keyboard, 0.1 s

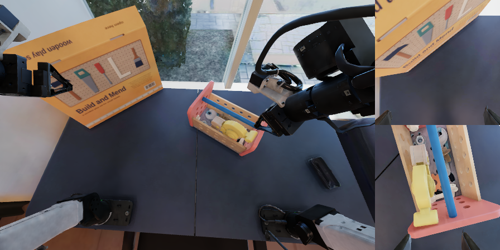R 200 333 176, -19 95 25, 75 -2 66, 50. L -326 238 218, 4 87 48, 100 -1 -6, 92. Camera 559, -2 90 44, 100 2 0

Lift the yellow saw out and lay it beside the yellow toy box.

R> a4 f3 q1 x1
